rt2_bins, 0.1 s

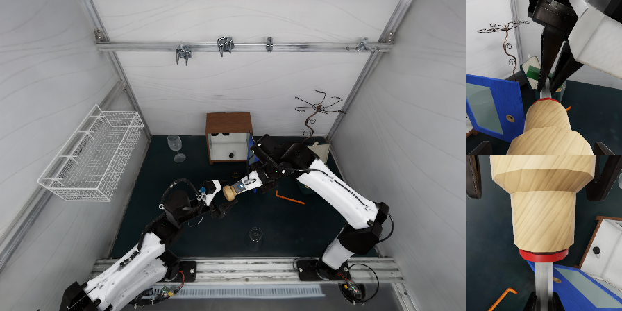R 242 -12 287, 26 38 -89, 80 44 42, 12. L 204 72 277, 47 -88 -3, -88 -47 -7, 80. Camera -130 65 883, 64 -1 -77, -1 -100 1

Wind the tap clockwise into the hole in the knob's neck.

0 127 128 129 129 128 128 255 128 128 128 128 127 127 153
